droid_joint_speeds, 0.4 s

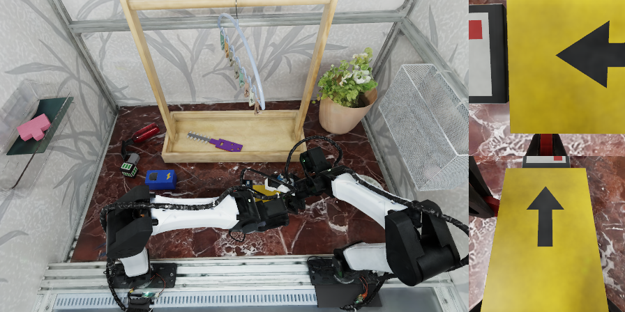R joints 19 75 38 -32 -41 -61, 211 -116 91, 5 71 -70, 100 -5 2, 73. L joints -75 102 74 -56 -22 -72, 145 -17 85, 38 0 -93, -5 -100 -2, 8. Camera -145 2 867, 56 1 -83, -2 -100 -3

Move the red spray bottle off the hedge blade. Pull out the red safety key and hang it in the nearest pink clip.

[0.03, -0.01, -0.01, -0.07, -0.02, 0.00, 0.66, -0.16, -0.06, -0.08, 0.04, -0.16, -0.17, 1.00]
